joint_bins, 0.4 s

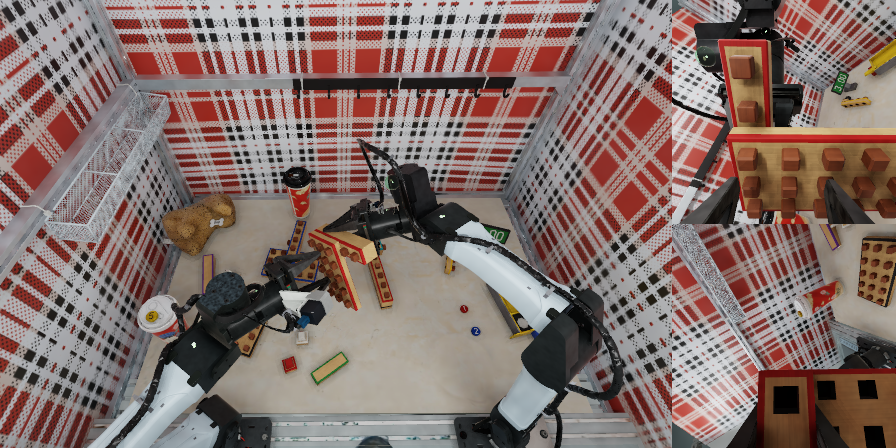R joints 34 99 96 -28 -53 88, 304 66 348, -3 95 -31, -40 -30 -87, 31. L joints -34 43 40 1 19 62, 227 89 347, 61 -79 -4, -41 -27 -87, 59. Camera -122 57 899, 64 0 -77, -1 -100 -1

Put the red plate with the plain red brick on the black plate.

128 128 128 128 128 128 47 126 130 128 130 126 128 164
